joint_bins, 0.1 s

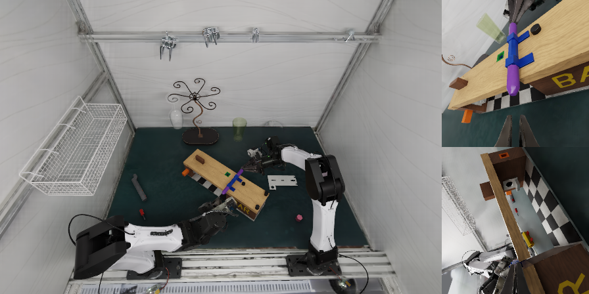R joints 14 123 85 -38 -73 29, 383 -63 118, -14 95 -28, -20 -30 -93, 0. L joints -68 72 23 17 -45 19, 222 62 116, 87 -30 -39, -49 -60 -64, 7. Camera -135 66 887, 64 -2 -76, -2 -100 1

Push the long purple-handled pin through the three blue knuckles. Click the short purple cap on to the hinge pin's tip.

127 123 124 130 142 137 84 129 129 129 128 128 128 18
